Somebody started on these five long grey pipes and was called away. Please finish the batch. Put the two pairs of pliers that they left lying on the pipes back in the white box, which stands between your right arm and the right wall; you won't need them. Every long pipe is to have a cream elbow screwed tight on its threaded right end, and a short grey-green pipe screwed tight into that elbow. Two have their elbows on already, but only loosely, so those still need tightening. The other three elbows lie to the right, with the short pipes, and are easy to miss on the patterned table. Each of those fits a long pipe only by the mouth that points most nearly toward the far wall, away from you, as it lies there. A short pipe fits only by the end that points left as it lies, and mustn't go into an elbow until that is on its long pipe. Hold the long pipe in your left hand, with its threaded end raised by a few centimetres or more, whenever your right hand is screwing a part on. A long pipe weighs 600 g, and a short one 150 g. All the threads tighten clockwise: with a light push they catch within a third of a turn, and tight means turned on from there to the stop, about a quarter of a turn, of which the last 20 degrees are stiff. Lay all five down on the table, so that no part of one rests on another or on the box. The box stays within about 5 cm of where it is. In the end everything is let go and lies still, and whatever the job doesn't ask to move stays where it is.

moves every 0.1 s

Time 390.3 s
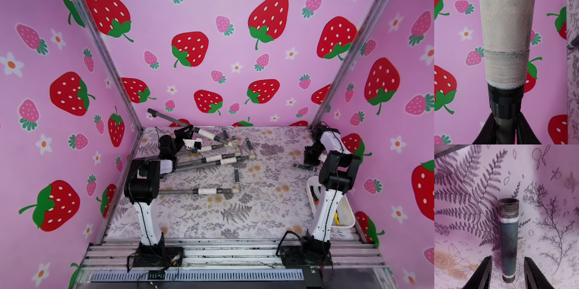C550 R618716390498600501469501405038 L464671424553493585507600504022

R500498498
R499498499
R499498499
hold
hold
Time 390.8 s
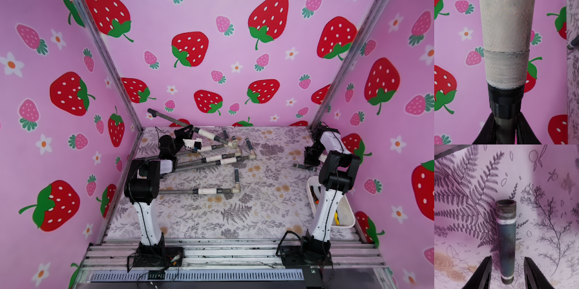C550 R618716390499600500469500405038 L464671424553493585507600504022

R499498501
R500497501
R500497501
R499497501
R500508501500499500500
R501519502500498500500
R501521503
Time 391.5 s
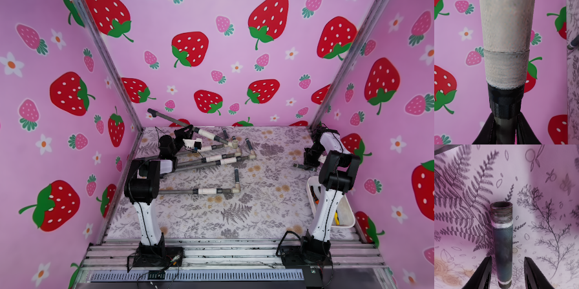C550 R618719389498600499468499405038 L464671424553493585507600504022

R502519505
R502517506
R502518505
R501519503
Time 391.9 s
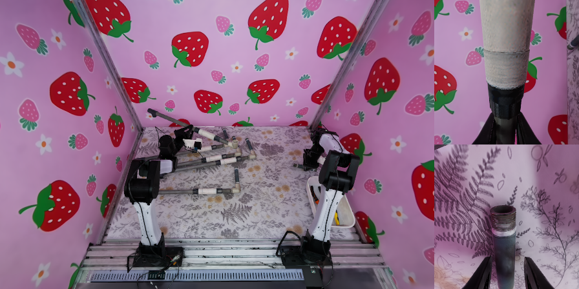C550 R618721389499600501468500405038 L464671424553493585507600504022

R501520503
R501518503
R501515503
R501514502500498501462
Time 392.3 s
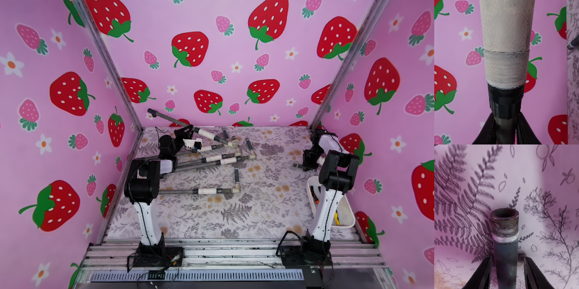C550 R618722390499600501468501405029 L464671424553493585507600504022

R500513502499498501462
R500513501499498501480
R500513501499498501480
R500513501499498501480
R500490501
